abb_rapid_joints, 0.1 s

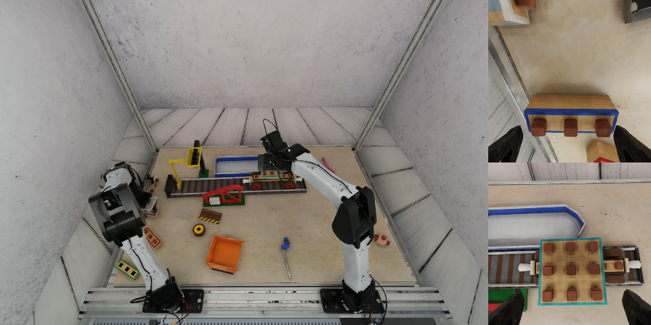R joints 34 118 112 -51 18 26, 465 -61 197, 61 2 -79, 3 -100 -1, 92. L joints 30 119 90 -62 0 41, 337 498 48, -1 1 -100, -19 -98 -1, 91. Camera -125 54 880, 66 1 -75, 0 -100 -1
T_ROB_R: MoveAbsJ [33.9,117.8,112.1,-50.7,18.3,26.1], vmax, fine, tool0;
T_ROB_R: g_MoveTo 91.6;
T_ROB_L: MoveAbsJ [30.2,118.5,89.9,-61.5,-0.4,40.6], vmax, fine, tool0;
T_ROB_L: g_MoveTo 91.3;

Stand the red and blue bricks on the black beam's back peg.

T_ROB_R: g_MoveTo 92.4;
T_ROB_L: MoveAbsJ [30.2,118.5,89.9,-61.5,-0.4,40.7], vmax, fine, tool0;
T_ROB_L: g_MoveTo 88.3;
